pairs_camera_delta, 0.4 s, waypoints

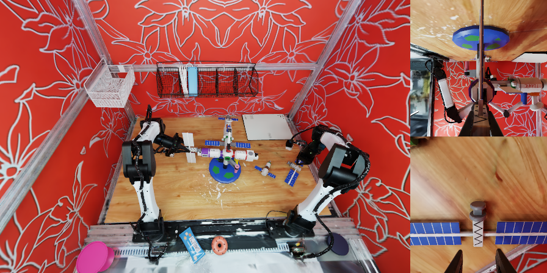R 524 136 920, -8 59 81, 63 -60 50, 37. L -88 66 851, 87 38 31, 10 -76 64, 16. Camera 863, 1 -64 -77

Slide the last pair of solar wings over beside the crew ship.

R: position x=+0 y=+0 z=+0 rotation rx=-0.1 ry=+0.1 rz=-0.1 grip=+1 | L: position x=+2 y=+12 z=+15 rotation rx=-1.1 ry=-0.4 rz=+1.0 grip=-16
